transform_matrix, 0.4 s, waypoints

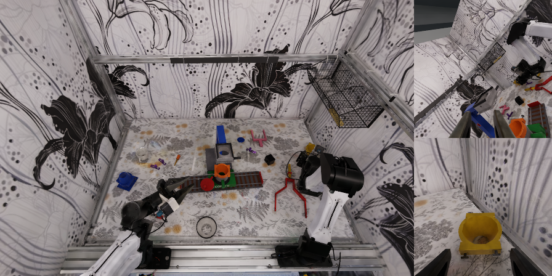R 443 -479 56, 83 -51 -23, -53 -85 -2, 70. L 175 121 298, 38 -87 30, -53 -47 -70, 27. Camera -129 58 897, 64 0 -77, -1 -100 -1
right matrix: 0.187 -0.526 0.830 0.443 -0.136 -0.850 -0.509 -0.479 0.973 -0.017 -0.230 0.056; gripper: 0.070
left matrix: -0.758 -0.531 0.378 0.175 -0.106 -0.473 -0.875 0.121 0.643 -0.703 0.302 0.298; gripper: 0.027

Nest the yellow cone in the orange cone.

right matrix: 0.217 -0.511 0.832 0.457 -0.135 -0.859 -0.493 -0.486 0.967 -0.005 -0.255 0.046; gripper: 0.071
left matrix: -0.759 -0.531 0.377 0.175 -0.104 -0.472 -0.875 0.121 0.643 -0.703 0.303 0.298; gripper: 0.028
